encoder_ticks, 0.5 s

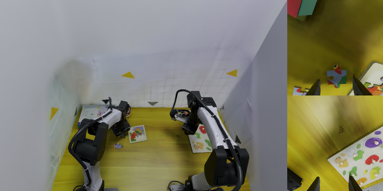R joints -2 88 77 -78 1 -57, 265 -240 164, 2 0 -100, 82 -57 2, 38. L joints -18 111 71 -49 1 -48, 325 124 23, 1 -1 -100, 51 -86 1, 43. Camera -77 23 903, 62 -4 -78, -5 -100 2
2028,3048,2919,1162,2055,1399,38,1845,3314,2854,1486,2060,1500,43

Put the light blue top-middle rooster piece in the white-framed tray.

2028,3048,2919,1162,2055,1399,38,1836,3321,2838,1505,2058,1491,44
